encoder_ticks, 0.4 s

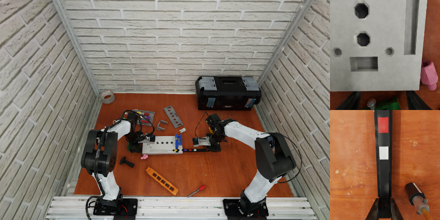R joints 21 101 63 -49 -10 -70, 284 -167 36, -2 18 -98, 100 2 -2, 16. L joints -8 103 61 -46 15 80, 304 218 22, 0 -26 -97, -100 -2 1, 64. Camera -118 80 895, 62 0 -78, 0 -100 1
2282,3193,2769,1490,1934,1251,16,1960,3222,2747,1529,2222,2963,64

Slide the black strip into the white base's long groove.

2282,3194,2768,1494,1925,1245,13,1903,3225,2748,1570,2299,2913,64
